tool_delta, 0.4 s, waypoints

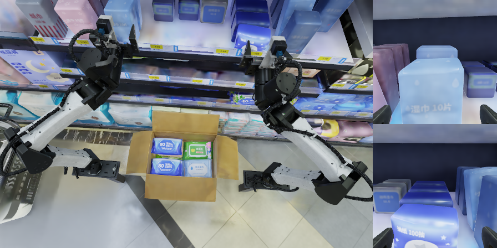R 249 471 470, 7 -18 98, 100 -1 -7, 93. L -213 473 540, 6 -18 98, 100 3 -6, 93. Camera 966, 1 92 39, 100 -2 0

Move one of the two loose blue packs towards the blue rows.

R500500500500500500501 L494499544499501499501
